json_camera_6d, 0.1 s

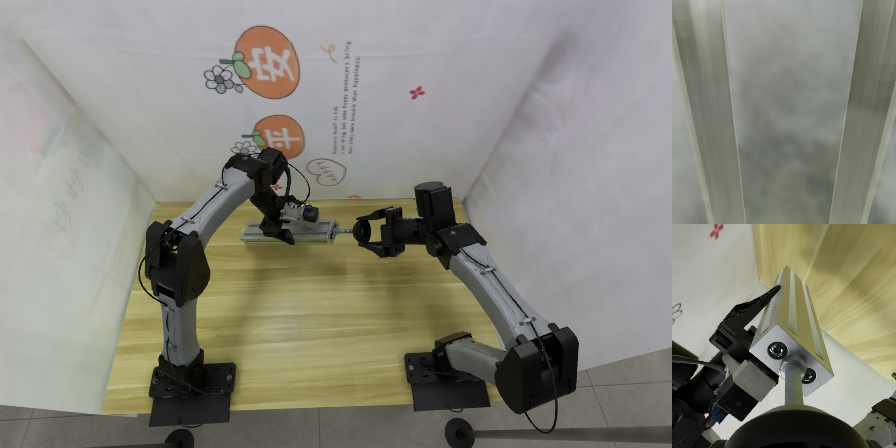R 62 17 820, -84 1 54, 10 99 13, 58. L -108 21 928, 43 59 68, -30 81 -51, 60. Camera 949, 1 -51 -86
{"right": {"position": [0.062, 0.017, 0.820], "rotation": [0.530, -0.167, 0.831, 0.102, 0.986, 0.133], "gripper": 0.058}, "left": {"position": [-0.108, 0.021, 0.928], "rotation": [0.852, -0.015, -0.524, -0.297, 0.809, -0.507], "gripper": 0.060}}

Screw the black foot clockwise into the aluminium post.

{"right": {"position": [0.061, 0.017, 0.819], "rotation": [0.531, -0.168, 0.831, 0.102, 0.986, 0.134], "gripper": 0.025}, "left": {"position": [-0.108, 0.021, 0.928], "rotation": [0.851, -0.015, -0.525, -0.298, 0.810, -0.506], "gripper": 0.019}}
